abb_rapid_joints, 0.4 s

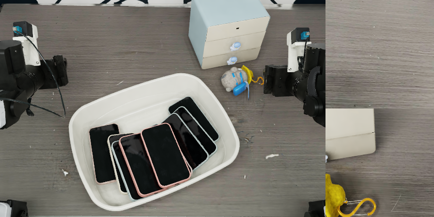R joints 3 75 34 6 0 0, 374 -284 113, 81 4 -58, 6 -100 0, 80. L joints -2 75 34 12 2 -6, 387 289 129, 86 -6 -51, 0 -99 11, 80. Camera -136 7 718, 55 0 -83, 0 -100 0
T_ROB_R: MoveAbsJ [2.8,75.3,33.6,6.4,0.1,-0.2], vmax, fine, tool0;
T_ROB_R: g_MoveTo 79.9;
T_ROB_L: MoveAbsJ [-1.8,75.4,33.9,11.5,2.3,-6.1], vmax, fine, tool0;
T_ROB_L: g_MoveTo 80.5;

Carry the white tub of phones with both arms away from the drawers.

T_ROB_R: MoveAbsJ [12.1,71.3,46.7,-31.1,4.9,4.1], vmax, fine, tool0;
T_ROB_R: g_MoveTo 71.0;
T_ROB_L: MoveAbsJ [-10.2,67.9,44.3,-27.8,-5.8,-16.5], vmax, fine, tool0;
T_ROB_L: g_MoveTo 71.3;
